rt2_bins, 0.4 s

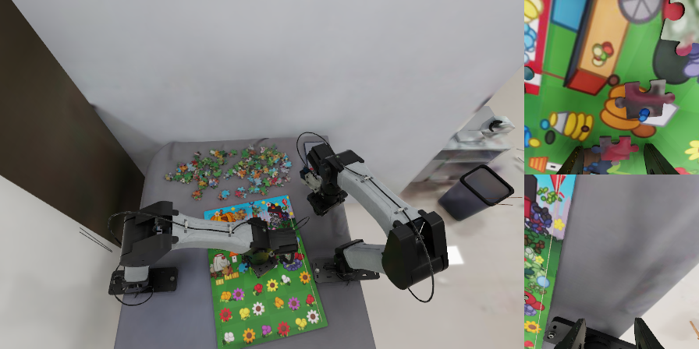R 169 -251 95, -2 -1 -100, 51 -86 0, 42. L 34 -43 15, 0 1 -100, -86 -52 0, 51. Camera -163 -49 876, 51 -2 -86, -5 -100 -1

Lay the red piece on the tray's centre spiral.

0 128 128 128 128 128 128 135 128 127 128 127 128 128 110
